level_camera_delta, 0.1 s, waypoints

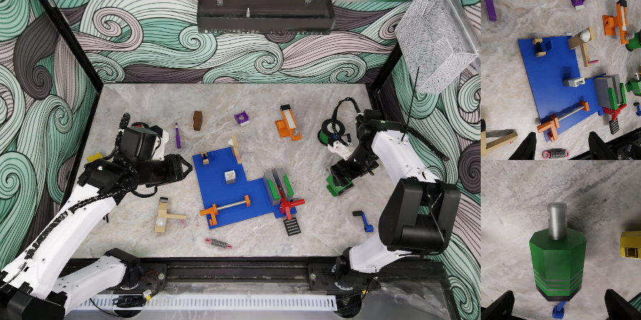R 339 792 373, 0 100 0, 87 0 50, 84. L -155 688 342, 45 78 43, 87 -50 0, 51. Camera 890, 1 88 48, 100 -1 0

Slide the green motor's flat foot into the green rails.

R500526505499501500501 L501500499499501500501
